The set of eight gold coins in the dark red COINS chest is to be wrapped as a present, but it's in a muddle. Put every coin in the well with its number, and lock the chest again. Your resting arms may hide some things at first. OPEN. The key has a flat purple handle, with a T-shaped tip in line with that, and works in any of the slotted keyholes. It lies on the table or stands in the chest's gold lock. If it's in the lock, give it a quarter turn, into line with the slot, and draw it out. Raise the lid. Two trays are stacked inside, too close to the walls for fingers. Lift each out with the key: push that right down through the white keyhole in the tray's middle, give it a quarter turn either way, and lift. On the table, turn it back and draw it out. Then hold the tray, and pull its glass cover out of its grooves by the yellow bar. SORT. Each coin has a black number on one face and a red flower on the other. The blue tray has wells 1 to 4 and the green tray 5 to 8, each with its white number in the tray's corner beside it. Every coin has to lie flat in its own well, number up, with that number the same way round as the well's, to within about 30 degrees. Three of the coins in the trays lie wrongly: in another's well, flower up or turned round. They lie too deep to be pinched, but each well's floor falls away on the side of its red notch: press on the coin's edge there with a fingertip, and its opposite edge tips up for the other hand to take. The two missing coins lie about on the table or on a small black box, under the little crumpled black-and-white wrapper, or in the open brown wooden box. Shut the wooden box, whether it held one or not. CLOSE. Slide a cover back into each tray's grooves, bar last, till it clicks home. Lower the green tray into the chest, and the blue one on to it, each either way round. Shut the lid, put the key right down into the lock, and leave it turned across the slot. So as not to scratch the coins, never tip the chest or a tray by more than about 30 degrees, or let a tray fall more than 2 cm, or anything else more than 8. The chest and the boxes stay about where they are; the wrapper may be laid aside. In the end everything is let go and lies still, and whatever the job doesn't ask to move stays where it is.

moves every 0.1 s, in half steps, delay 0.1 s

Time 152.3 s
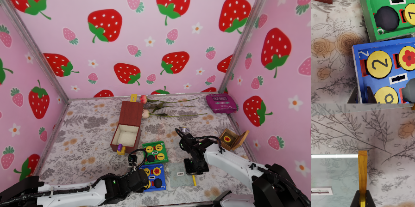C547 R550694312501600499600499507008 L485695306522583550597480491012

R502502494
hold
hold
hold
R498508500
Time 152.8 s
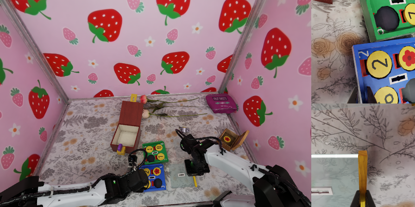C547 R551694311502600498600499508008 L485695306522583550597480490012

R500514500
R500520500
R498520504
R493516508
R493516510
R493520508
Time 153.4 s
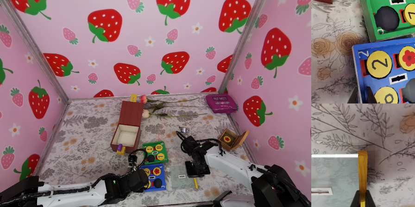C547 R552697310502600498600499508008 L485695306522583550597480490012

R494518506
R494512506
R493506508
R494506506
R496506504
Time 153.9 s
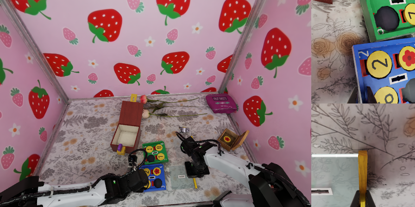C547 R552699311501600499600499508008 L485695306522583550597480490012

R496506504
R496504502
R498502502
hold
hold
R498502502500500500515 L498500498500500500513
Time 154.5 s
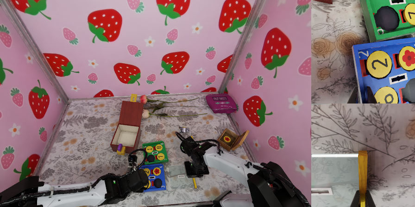C547 R551699311501600498600499508009 L485695306522584550597480491015

R500502500500500500515 L498500498500500500513
R500502500500500500513 L502496500500500498507
L508492503
R502480498 L508478503
R502464498 L508462503
R502448498 L508448503
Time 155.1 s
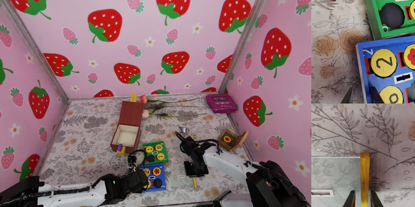C547 R551699311501600498600499508022 L484696305520585549598482491024

R500436502 L512436505
R486436503499500508500 L531440514495498492500
R472440498497500516500 L548450524487498489500
R448456498493500536500 L564462531479496486492
R430470499492500552500 L564474533473496486492
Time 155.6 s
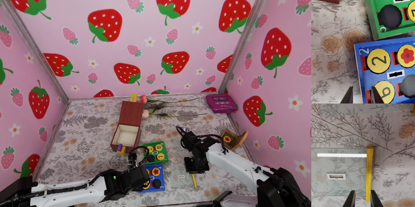C547 R547689313494600499600506508022 L485691306516589542599485493021

R416480502493500566500 L564476529471496486492
R405482509496498574500 L568474527471498486500
R399486510498496578496 L570474527471498486494
R395484512498494580500 L568476527471498486500
R390480516500494582500 L562480527471498486500
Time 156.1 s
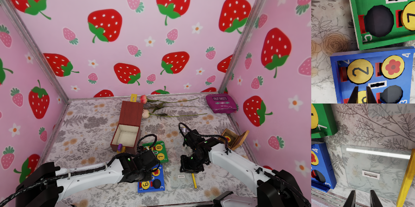C547 R534688312457590493590543504019 L493691310515596523599485501009

R390478518500496584500 L562482525471498488500
R394482520499498586500 L553494520471498488492
R398482522501500588500 L545504515471498488492
R424476524505500567500 L531500510481498488500
R446464524508498547500 L527490510491500487500
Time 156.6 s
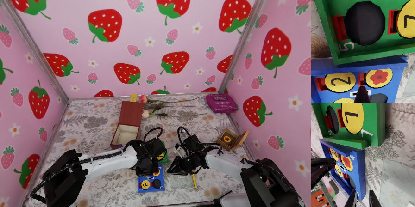C547 R519692312423562489563578498019 L498696312513599502599487507000

R464454527514498531500 L529478514499500486500
R477466518510498521500 L531474518505500484500
R483476511505498514500 L530474522507500485500
R487480507503498512500 L530474524507500486500
R490484505503498508500 L528476524507500486500
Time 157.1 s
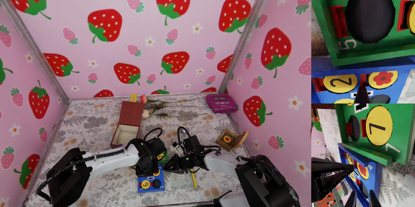C547 R516688314417555491555584502019 L500694312515599501599485507000

R494490504502498506500 L521482518507500488500
R498494502 L511492509504500494500
L504496502
hold
hold
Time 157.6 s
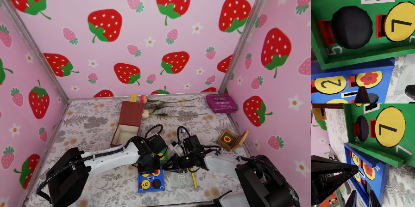C547 R515687314416553490553585503019 L502693314518598503598482507000

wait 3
R492506501 L494500498
R486512501 L488502495
R480518500502502498500 L488514495
R478520500 L490522495
R482518499 L494524498
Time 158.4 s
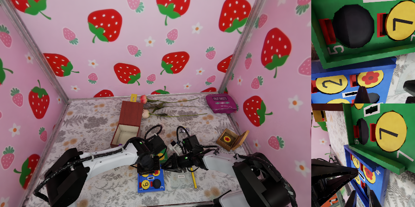C547 R513688315415552491552585503019 L501694313519598503598481507000

R492518497500504496500 L496524500
R498516498498504496500 L496524500
R500516496498504494500 L496524500
R502516494498504494500 L494528500
R503516492498502494500 L494530500
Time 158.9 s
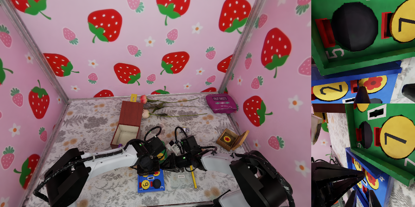C547 R511689316415552492552586503019 L501696313520598504598479507000

R503514492 L492532497
R500508496 L492528497
R500504498 L492526497
L492524497496500504500
L490524497496498506500
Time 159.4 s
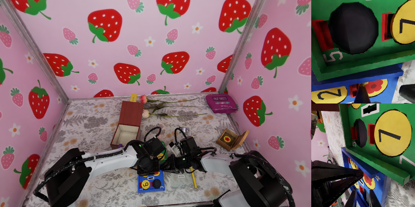C547 R512690315416554492554584502019 L501697314521598505597479506000

L490524497496498506500
L488524497496498506500
L490524497496498506500
L492518497
L496512496
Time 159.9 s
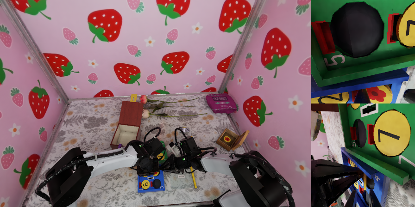C547 R512690315416554492554584502019 L501698314521598504598479507000

L494512496
L496512496
L496512496
L496512496
L496510496
L496512496
L496512496
L496512496
L496510496
R494504500 L496510496
R488508497 L496512496
R484508497 L496512496
R482506501 L496510496
R481504507 L496510496
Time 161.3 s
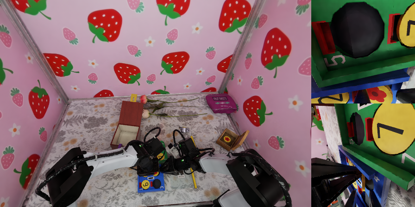C547 R510692313416554490554584502019 L501698314521598504598479507000

R481506509 L496512496
R487504511 L496510496
R491500511 L496510496
R495496514 L496512496
R497498510 L496510496
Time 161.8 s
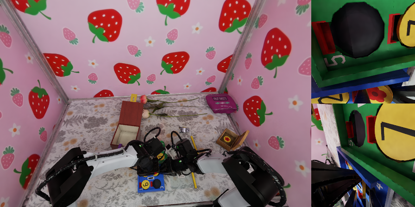C547 R508693313416554490554584502019 L501698314521598504598479507000

R497498510 L496510496
R497498508 L496510496
R497498508 L496510496
R498498506 L496510496
L496510496
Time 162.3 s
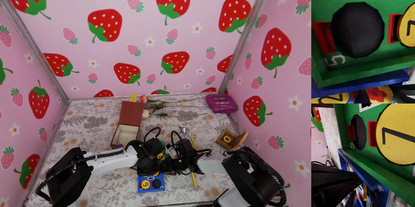C547 R508693314416554492554584502019 L501698314521598504598479507000

L496510496
L496510496
L496512496
L496510496
L496510496
R500498500502498500482 L496510496
R500498500502498500482 L496510496
R500498500502498500494 L496512496
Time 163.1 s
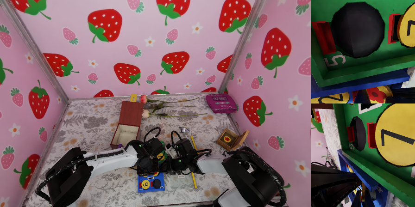C547 R508693314416554492554584501004 L501698314520598504598479507000

L496510496
L496510496
L496510496
R498496500 L496510496
R498496500 L498510496
L496510496
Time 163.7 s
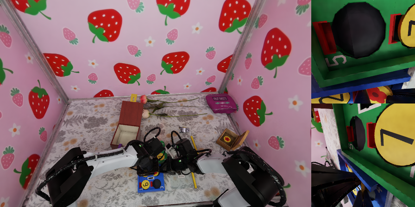C547 R508693314416554492554584502004 L501698314520598504598480507000

L498510496
L498510496
L498510496
L498510496
L496510496
L498510496
L498510496
L498510496
L498510496
L498510496
L498502498
L500496500
L500480500
L502464498
R500490500 L502440498
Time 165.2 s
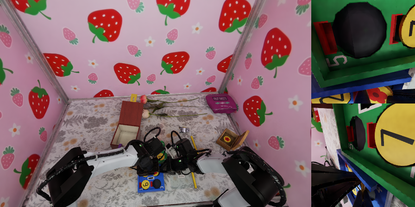C547 R508693314417555492554584503004 L500698314519598503598481508000

R502484500 L502418500
R504478500 L474412498
R508480501 L442414494
R516468499 L444412494
R526454498494502496498 L462412493
